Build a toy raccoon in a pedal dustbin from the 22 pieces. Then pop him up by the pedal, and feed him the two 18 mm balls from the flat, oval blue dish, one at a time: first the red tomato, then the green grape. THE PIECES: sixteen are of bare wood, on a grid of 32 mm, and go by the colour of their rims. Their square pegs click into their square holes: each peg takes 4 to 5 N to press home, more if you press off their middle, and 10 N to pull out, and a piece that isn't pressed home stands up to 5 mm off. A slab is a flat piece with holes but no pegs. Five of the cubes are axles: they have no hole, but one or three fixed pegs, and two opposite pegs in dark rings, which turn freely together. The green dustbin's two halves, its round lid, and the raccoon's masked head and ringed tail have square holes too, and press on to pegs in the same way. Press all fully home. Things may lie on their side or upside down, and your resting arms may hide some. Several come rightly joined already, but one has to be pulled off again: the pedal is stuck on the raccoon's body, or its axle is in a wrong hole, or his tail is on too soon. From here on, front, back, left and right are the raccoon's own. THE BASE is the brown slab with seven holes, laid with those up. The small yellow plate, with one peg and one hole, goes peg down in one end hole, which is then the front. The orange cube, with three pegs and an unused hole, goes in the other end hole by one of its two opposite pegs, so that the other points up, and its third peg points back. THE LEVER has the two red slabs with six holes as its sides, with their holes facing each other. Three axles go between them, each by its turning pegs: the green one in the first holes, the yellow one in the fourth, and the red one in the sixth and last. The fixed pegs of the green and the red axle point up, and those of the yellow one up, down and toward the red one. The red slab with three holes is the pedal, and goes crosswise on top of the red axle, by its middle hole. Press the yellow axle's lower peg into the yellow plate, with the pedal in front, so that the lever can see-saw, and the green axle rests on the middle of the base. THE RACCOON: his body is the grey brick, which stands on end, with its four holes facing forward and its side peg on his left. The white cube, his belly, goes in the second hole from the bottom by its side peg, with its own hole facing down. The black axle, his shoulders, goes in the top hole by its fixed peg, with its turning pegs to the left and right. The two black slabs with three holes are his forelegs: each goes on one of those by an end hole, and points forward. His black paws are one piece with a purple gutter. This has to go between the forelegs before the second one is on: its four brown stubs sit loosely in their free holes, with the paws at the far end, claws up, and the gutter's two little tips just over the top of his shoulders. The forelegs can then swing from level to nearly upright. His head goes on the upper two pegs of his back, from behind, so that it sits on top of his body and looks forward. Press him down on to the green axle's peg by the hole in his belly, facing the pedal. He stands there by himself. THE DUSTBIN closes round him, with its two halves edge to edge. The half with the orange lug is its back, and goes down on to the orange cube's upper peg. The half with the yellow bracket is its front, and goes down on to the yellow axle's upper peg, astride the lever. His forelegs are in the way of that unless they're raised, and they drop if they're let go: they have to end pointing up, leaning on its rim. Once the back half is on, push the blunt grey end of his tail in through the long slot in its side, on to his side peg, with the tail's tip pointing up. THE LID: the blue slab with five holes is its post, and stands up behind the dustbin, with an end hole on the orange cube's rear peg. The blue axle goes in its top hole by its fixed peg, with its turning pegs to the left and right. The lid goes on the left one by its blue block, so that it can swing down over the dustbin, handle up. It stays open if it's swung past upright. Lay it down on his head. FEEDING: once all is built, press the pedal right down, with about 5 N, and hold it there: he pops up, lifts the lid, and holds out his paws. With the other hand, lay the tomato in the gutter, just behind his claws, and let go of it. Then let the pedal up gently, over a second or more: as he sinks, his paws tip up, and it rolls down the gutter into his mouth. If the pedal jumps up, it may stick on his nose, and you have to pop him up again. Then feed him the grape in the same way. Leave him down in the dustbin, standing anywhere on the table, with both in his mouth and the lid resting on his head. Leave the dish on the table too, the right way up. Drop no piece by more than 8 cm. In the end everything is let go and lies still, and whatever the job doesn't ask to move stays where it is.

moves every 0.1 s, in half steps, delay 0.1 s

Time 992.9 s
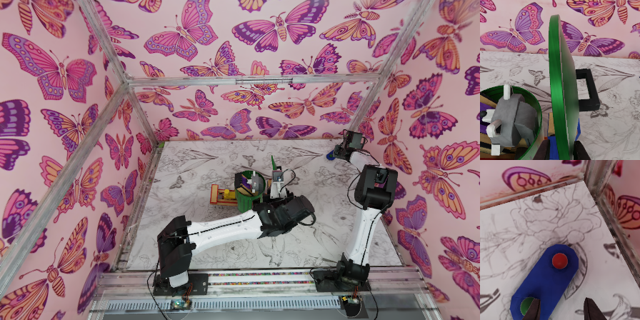C552 R634712434523571567594500467035 L529662353505536593599490498020

L484496503501500449500
L484496503501500448500
L484498501501500448500
L485498500503500447500
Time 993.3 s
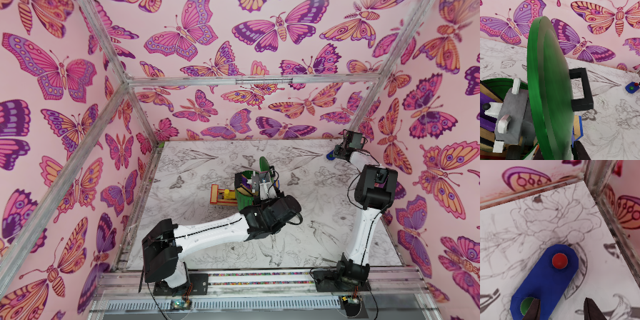C552 R634712434523571567594500467035 L524663354512535593595470499020

L487498500503500447500
L488500502503502449500
L490498501501502449500
L490500501501502449500
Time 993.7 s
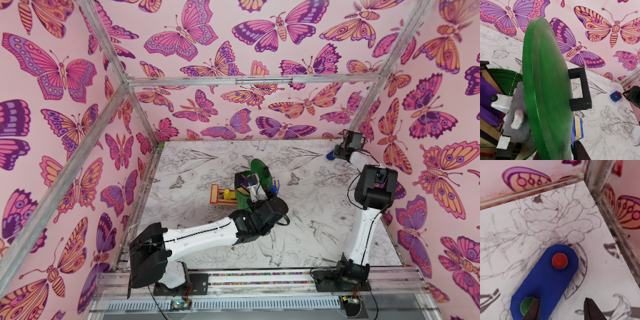C552 R634712434523571567594500467035 L520664353517532593588453500020

L492498500502502451500
L492500500502502453500
L492500500503502455500
L494498502504502457500
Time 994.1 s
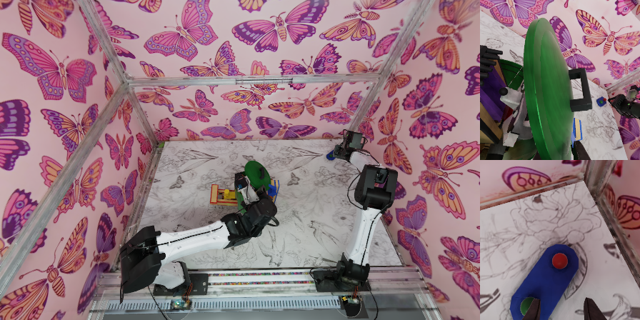C552 R634712434523571567594500467035 L516667354523528593577436501020

L496498501502502460500
L500494500503502468500
L500494500503502470500
L499496498504502472500
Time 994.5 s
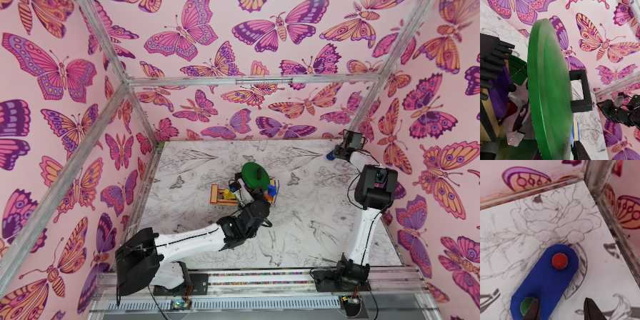C552 R634712434523571567594500467035 L515668354526525593567426501020

L496500499502502472500
L496502499503502474500
L499496498502502479500
L501494498502502485500
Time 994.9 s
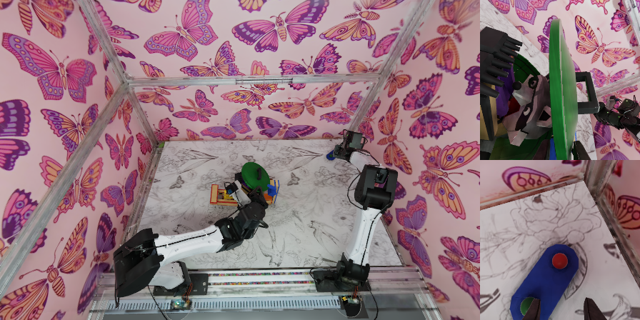C552 R634712434523571567594500467035 L514669354528522593561420501020

L503494497503502489500
L501496498501502491500
L501496498501502491500
L501498498502502493500
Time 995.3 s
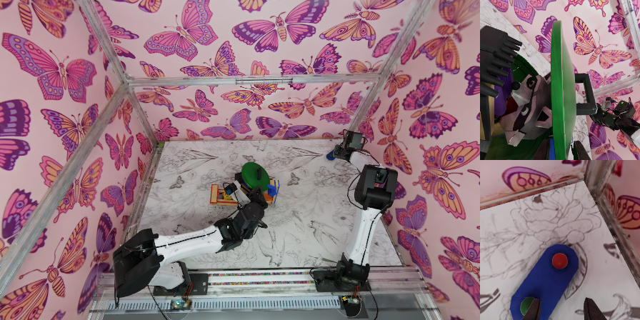C552 R634712434523571567594500467035 L514668354528521594557418501020

L501498498502502493500
L501500498500502494500
hold
hold
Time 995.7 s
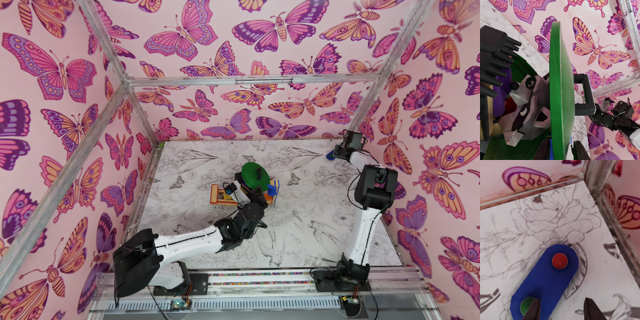C552 R634712434523571567594500467035 L514668354528520594557418501020

R502506508 L501502498501502496510
R505510515 L501500498501502496510
R507514523 L499500498501502496506
R509518531 L501500498
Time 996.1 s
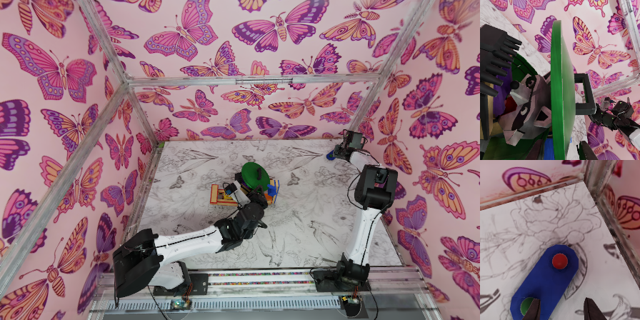C552 R634711434523571567594500467035 L514668354529521594556417501029

R509532531 L500500492
R508544525 L501498483
R508546519494500502500 L499496475
R507542517494500502500 L493496471
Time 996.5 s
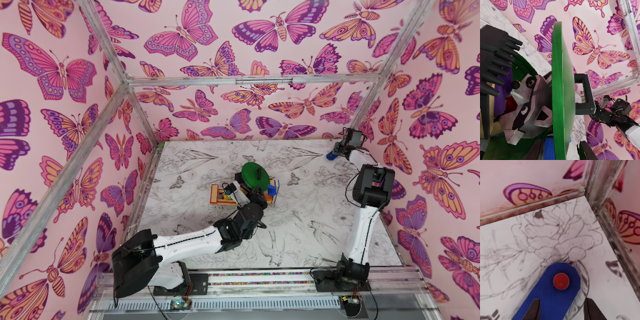C552 R636712439523569569594500467035 L514668353529520593555417501029

R505532511 L489498466
R504524507 L486504467
R503522503 L486506469
R503522503 L487508472
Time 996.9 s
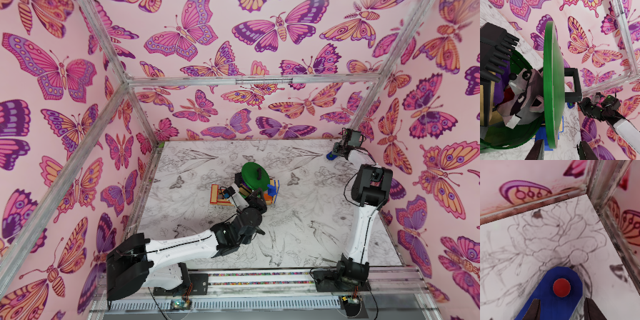C552 R636714440523569568594500467035 L513665349531519593553416499029

R503522503 L489510476
R503522503 L489510478
R503522503 L489510478
R503522503 L489510478
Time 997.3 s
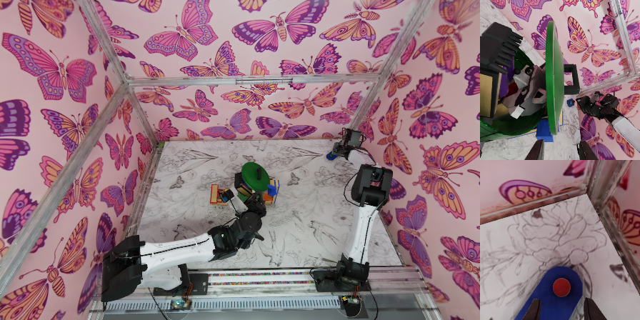C552 R636714440523569568594500467035 L512665346531519593553415499029

R502520501 L491510484
R502520501 L491512490
R502518501 L494512495
R502518501 L496512495
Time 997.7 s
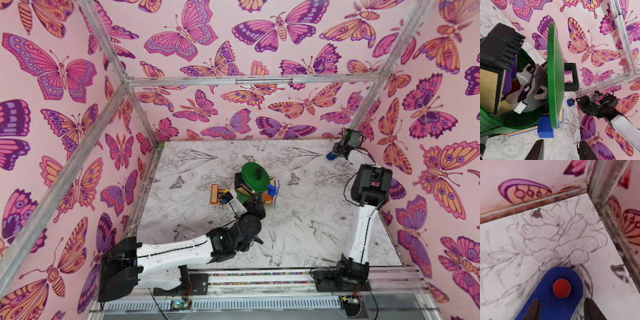C552 R636714440523570568594500467035 L511664344531519593553415499029

R502518501 L496512495
R502518501 L496510495
R502518501 L496510495
R502518501 L496510495
R502518501 L496510495
R502518501 L496510495
R502518501 L497508497
R502516499 L499504498
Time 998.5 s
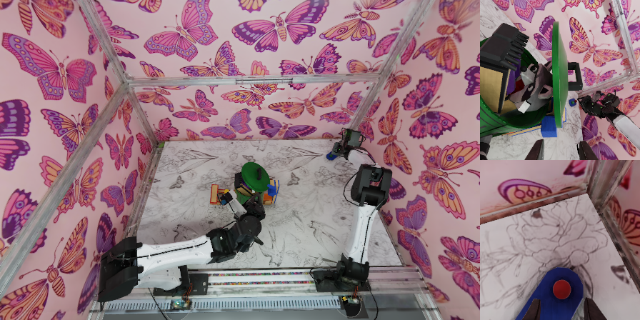C552 R636715441523570568594500467035 L511665343530519593554416500029

R502510499
hold
hold
hold
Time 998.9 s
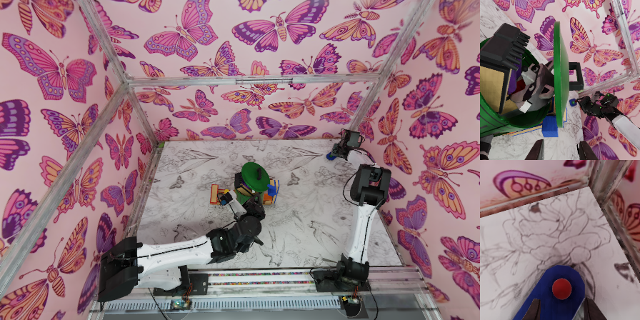C552 R636717440523571567594500467035 L511665343530519594555416500029

hold
hold
hold
hold
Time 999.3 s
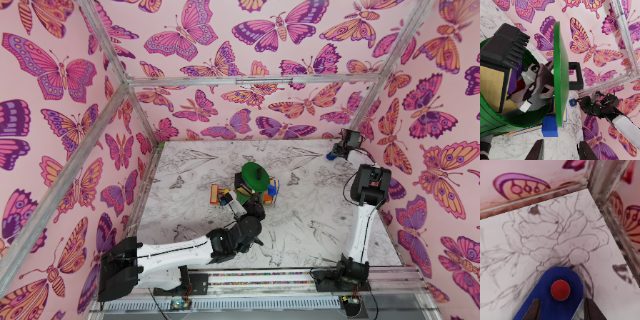C552 R637716440523571567594500467035 L511665343529519594555416500029

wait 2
R501506502 L490496503499506511492
R502510508 L480488508498510520492
R503512510 L464478507495516531484
R504514511 L456470505491522538486
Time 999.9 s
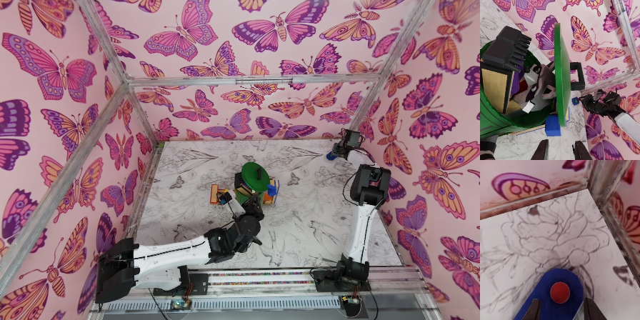C552 R637717441523570567594500467035 L509665343530521593558419500019

R503514510 L451466496489528545489
R503512510 L448470489487532548493
R503512510 L443490486483532555500
R503512510 L442506486480530558500
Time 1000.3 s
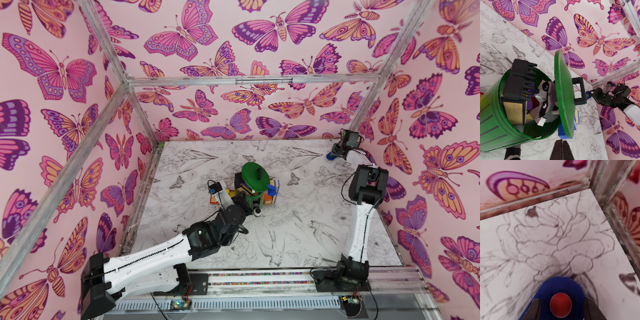C552 R637719443523570567594500467035 L499658344533530589570429498000

R502508506 L443520497479524561500
R501504502 L444528502476520559500
L445530511476516558500
L446528514473514556500
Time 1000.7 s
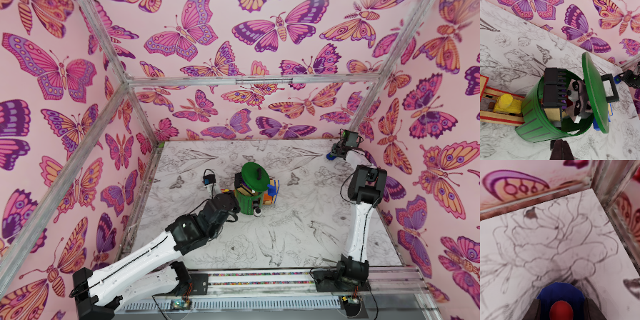C552 R638721444523570567594500467035 L489660345528548583587450499000

L443528513472512552500
L441526512470512551500
L437524505468512547500
L434522503465514544500
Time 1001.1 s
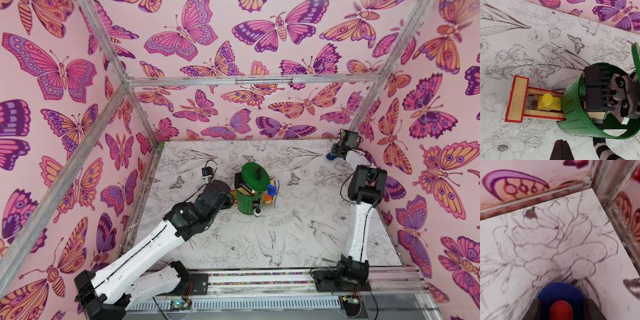C552 R638721444523571567594500467035 L479664349514565575596474504000

L432520496462514541500
L430518490460514539500
L430516482456516534500
L428514476453516531500
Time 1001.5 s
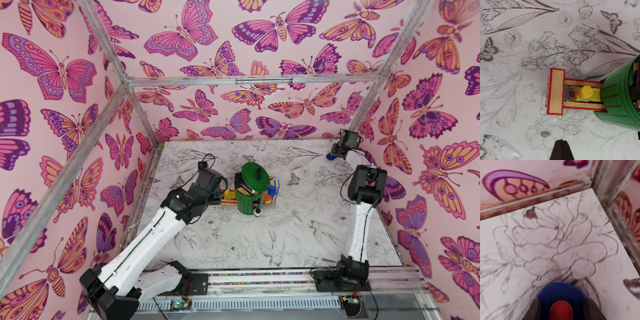C552 R638721444523571567594500467035 L467668350501579562600495505000

L427512468449516526500
L432510462446516521500
L445514464445516511500
L461516468444516500500
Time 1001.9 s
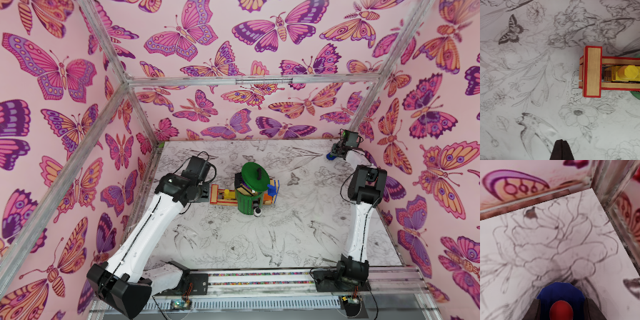C552 R638721444523571567594500467035 L455669348490590542600509503000

L497528490449516484500
L526536511455516470500
L551540530464512459500
L563540541473510454500
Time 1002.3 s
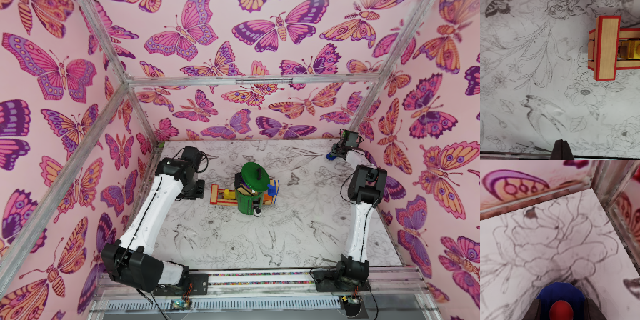C552 R638721444523571567594500467035 L453675349496598518600504498000

L552522532484506461500
L552516539490504461500
L552516547492502461500
L552524555492500459500
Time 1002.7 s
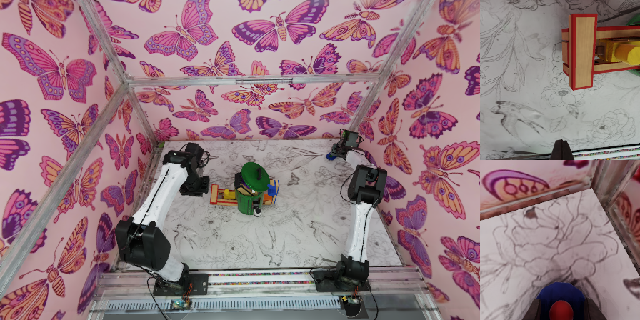C552 R638721444523571567594500467035 L459681354512599506599488497000

L550532556492500459500
L537516539494500468500
L531512534498500471500
L526510532500500473500
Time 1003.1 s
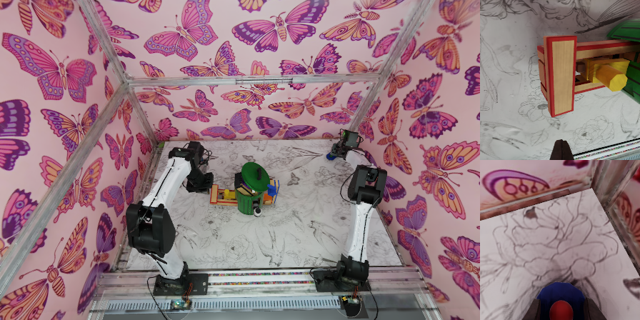C552 R638721444523571567594500467035 L464688360526597500597474500000

L524514532499500475500
L519518528498500480500
L517518520499502482500
L513516517499502484500
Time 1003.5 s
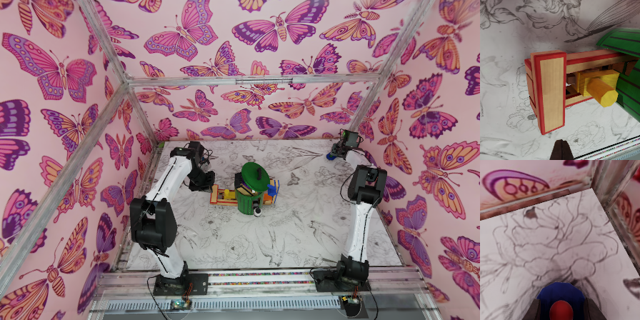C552 R638721444523571567594500467035 L467691363533594500594467501000

L510516512498500486500
L506516506496500489500
L506518505496500489500
L506518505496500489500
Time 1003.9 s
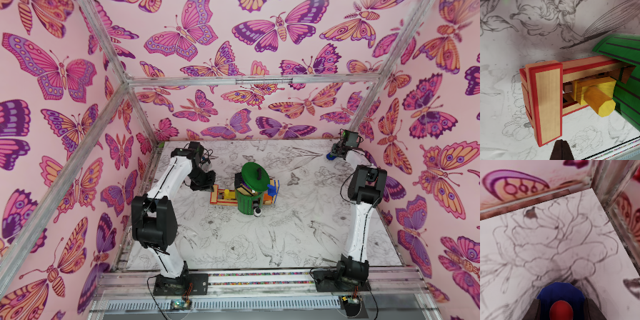C552 R638721444523571567594500467035 L468692365536593501593464501000

L506520505496500489500
L506516505496502489500
L505510503495502491500
L505506503495502491500
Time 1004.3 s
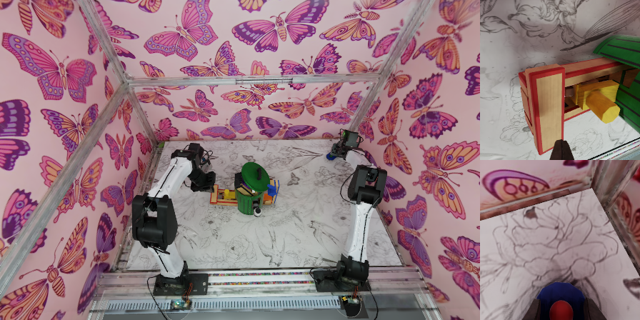C552 R638721444523571567594500467035 L468694365537593501593463501000

L504504501495502491500
L504502501497502490500
L504500501498500492500
L502500501498500492500
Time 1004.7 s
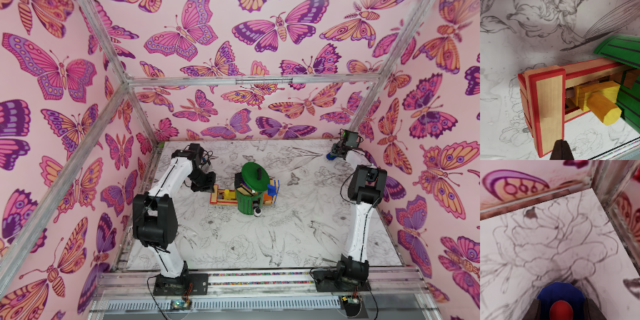C552 R638721444523571567594500467035 L468695365538593500593462501000

L502502501498500492500
L502502501498500492500
L502502501498500492500
L502502499496500493500
L504502499496500493500
L504502499496502493500
L504502499496502495500
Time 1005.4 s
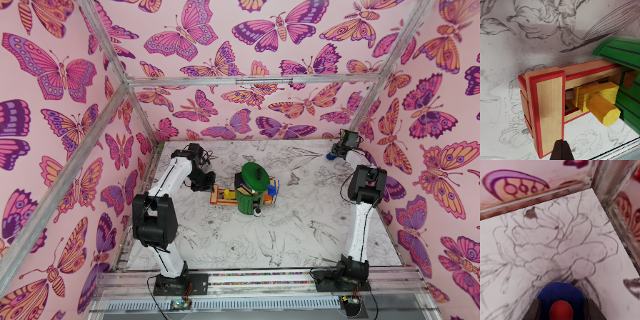C552 R638721444523571567594500467035 L468695366538592501592462501000

L504502499496502495500
L502502499496500495500
L502500499496500495500
R500500500500500500495 L504500499496502495500
R500500500500500500495 L504502499496502495500
R500500500500500500495 L502500499496502495500
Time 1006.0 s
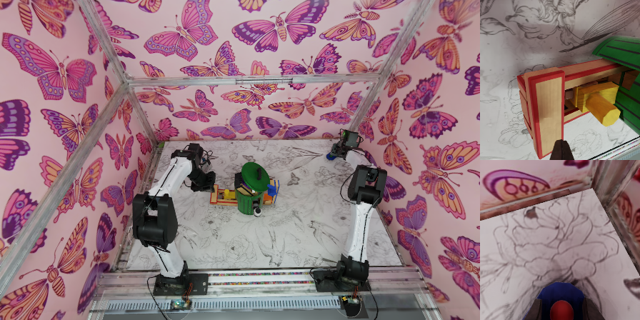C552 R637721444523571567594500467032 L468695366539592500592461501000

R502500499500500500495 L502500499496500495500
R500500500500500500495 L502500499496500495500
R500500500500500500495 L504500499496500495500
R502500499500500500495
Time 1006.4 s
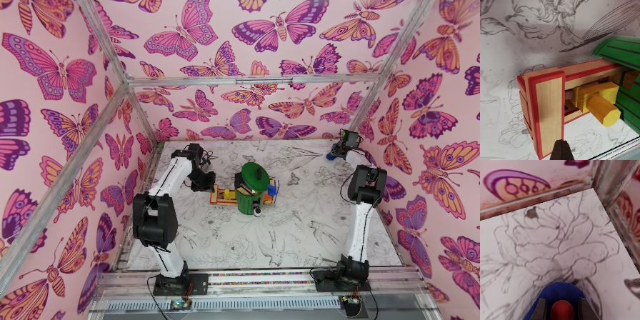C552 R637721444523571567595500467025 L468695366539592500592461501000

R502500499500500500495
R502500499500500500495
R502500499500500500495
R502500499500500500495
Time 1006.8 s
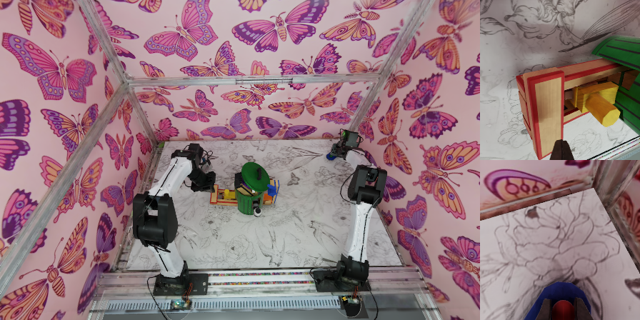C552 R637721444523571567595501468019 L468695366539592500592461501000

R502500499499500498495
R502500499499500498495
R502500499499500498495 L500496500
R502500499500500500508 L499496502
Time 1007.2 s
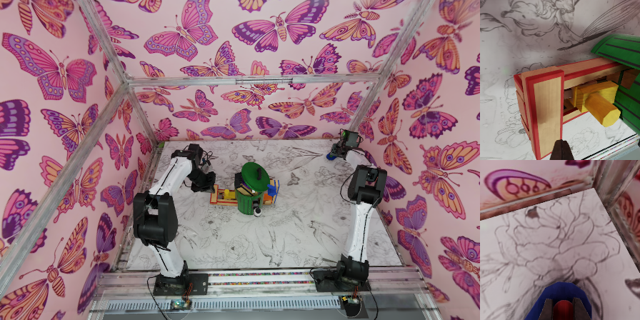C552 R637721444522571567595501468017 L468696365541591498591459502000

L499496502
L499496502
L499496502
L499496502
L499496502
L501496504
L501498504
L501498502
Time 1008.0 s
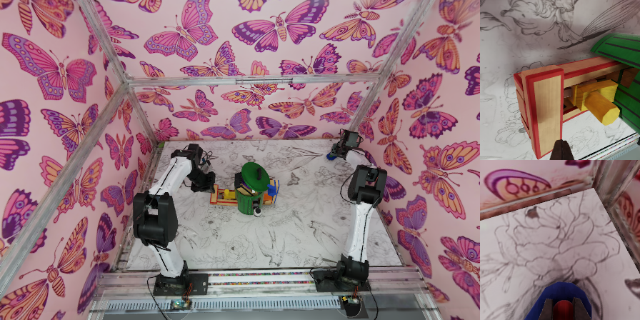C552 R637721444522571567595501468017 L468695365541591498591459502000

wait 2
R499498498 L499506504
R499494498 L498514507504502499500
R499488496 L497520509
R498482494 L497528509
R498472492 L497534505
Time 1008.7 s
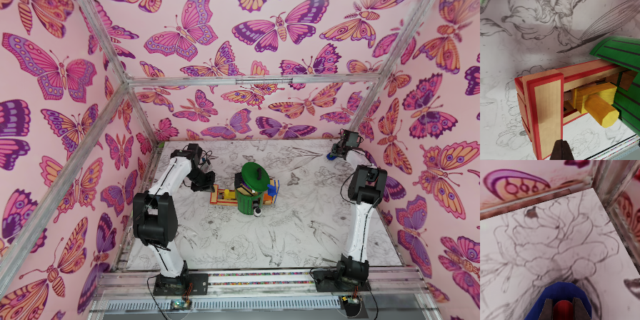C552 R638721444522571567595501468017 L468696366541591500591459501000

R496462489 L496534501
R493446485 L493534498501500502500
R493430483 L491532497499500504500
R487414483 L491530497
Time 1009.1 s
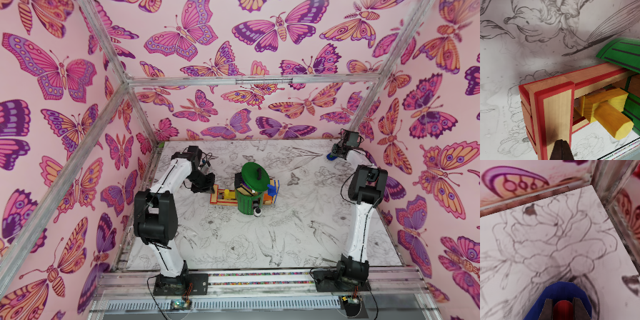C552 R638720443522572566595500467017 L467700366541591499591459501000

R482398489506498498500 L489526497
R483392491508498498500 L487528498
R483392491508498498500 L484534496497500505500
R483404493508498498500 L484538496498500507500
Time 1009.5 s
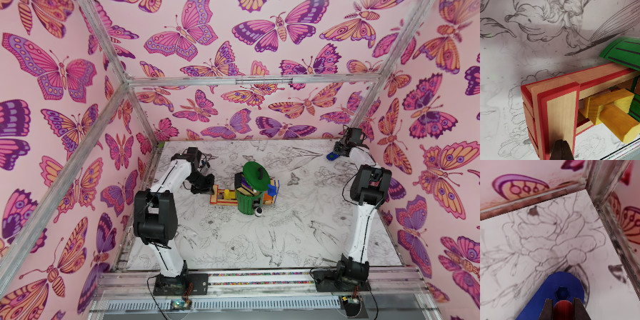C552 R637713440522574564595500467017 L467701366542591499591458501000

R484408495510498497500 L482542495496500507500
R485418500511498496500 L482548495496500507500
R489426504511500496500 L482550495496500507500
R489434505511500496500 L483554493496502507500
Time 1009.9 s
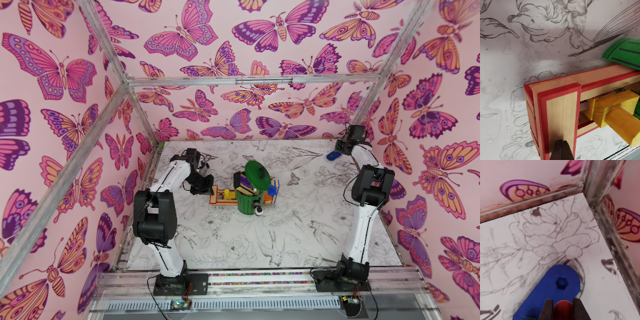C552 R637709439522574563595500467017 L466702366543590499590457501000

R489440505510500497500 L485554492496502507500
R490440507511500496500 L489552491496502507500
R490438509511498496500 L491550490496502507500
R491436511513500496500 L493542492496502507500
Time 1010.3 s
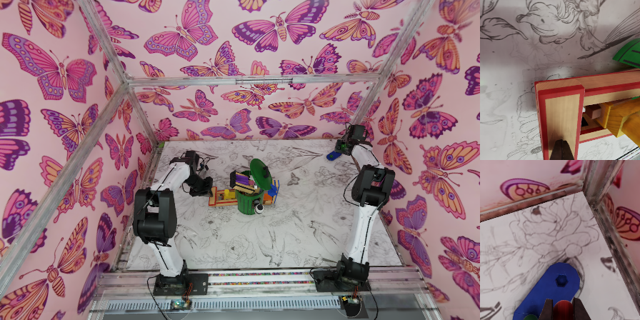C552 R636709438521575563595500467017 L465706366543590499590457501000

R491436511513500496500 L495542491494502506500
R491436511513500496500 L496542489494502506500
R493436511513500496500 L496542489495502504500
R493436511513500496500 L498540488495502504500
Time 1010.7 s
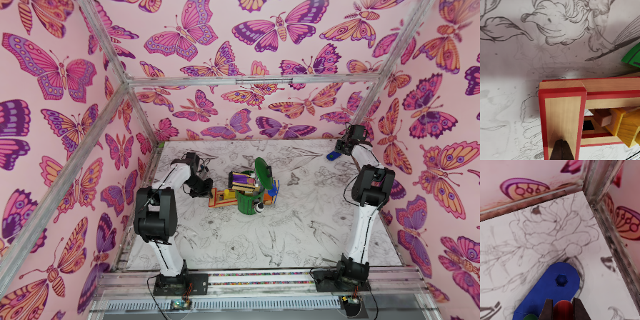C552 R636709438521575563595500467017 L464709366542591498591458501000

R491436511513500496500 L500532487495502504500
R491436511513498496500 L500528487495502504500
R495440510513500496500 L500524487495502504500
R493446511511500496500 L498524488495502504500
